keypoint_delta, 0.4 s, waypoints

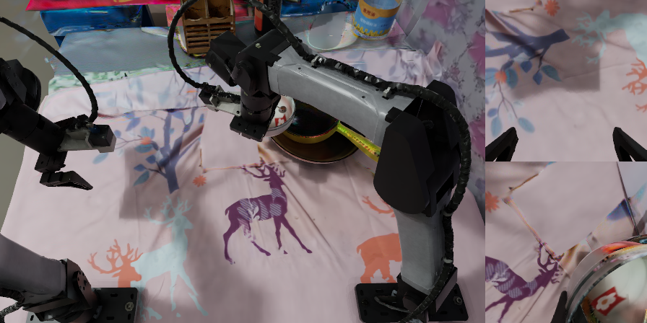R 22 597 411, -1 98 19, 42 -17 89, 5. L -304 600 328, 40 92 -1, -2 0 -100, 93. Camera 722, 0 87 49, 100 0 0

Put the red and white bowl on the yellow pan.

R551483538511498509513499496 L500500500500500504500500495
